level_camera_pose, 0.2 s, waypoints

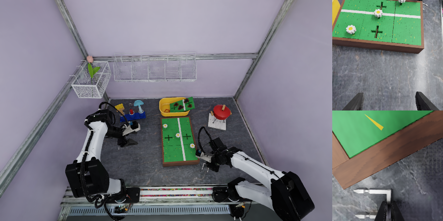R 250 864 281, -25 96 11, 43 1 90, 5. L -175 678 365, 69 71 13, 18 0 -98, 64. Camera 877, -1 77 64, 100 1 0
R563716320475596511543501590005 L456670341569571513518500402064

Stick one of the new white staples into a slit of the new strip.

R564715319477597509542502591000 L456669341569571513518500402065
